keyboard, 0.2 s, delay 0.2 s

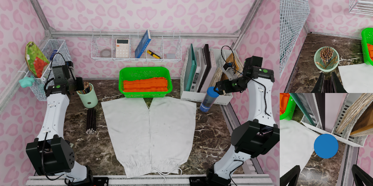R 443 610 538, -11 85 51, 98 0 22, 92. L -346 591 571, -12 60 79, 99 0 15, 15. Camera 876, -1 77 64, 100 1 0

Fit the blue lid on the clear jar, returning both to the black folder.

esc
